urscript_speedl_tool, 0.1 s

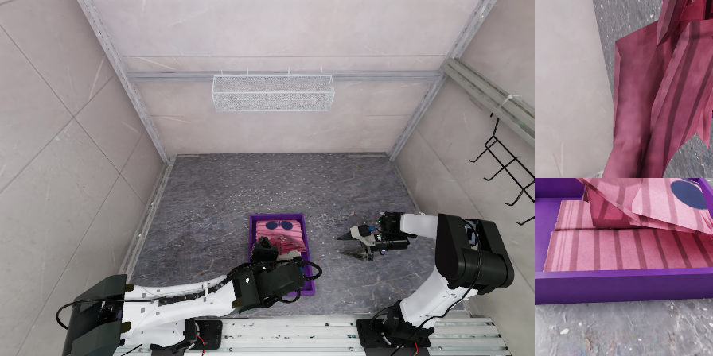R 257 721 296, -94 33 4, 4 -1 100, 47. L -12 625 273, 0 39 92, -17 91 -39, 10. Camera 801, 0 77 64, 100 0 0

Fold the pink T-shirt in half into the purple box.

speedl(in_tool([0.000, 0.000, 0.000, 0.00, 0.00, 0.00]), a=5) # right
rq_move(124) # right
speedl(in_tool([0.019, 0.128, -0.062, 0.13, -0.02, 0.00]), a=5) # left
rq_move(241) # left
